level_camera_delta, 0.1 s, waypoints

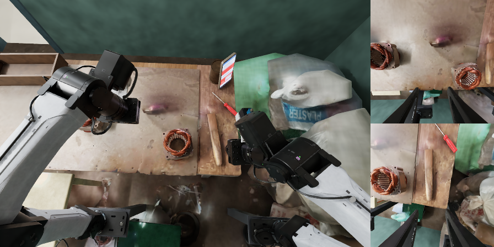R 157 556 129, -15 94 31, 99 13 8, 52. L -175 514 223, 1 97 22, 100 0 -6, 55. Camera 702, 0 93 36, 100 0 0

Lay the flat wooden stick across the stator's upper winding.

R513495488493508502501 L500500500501499501501
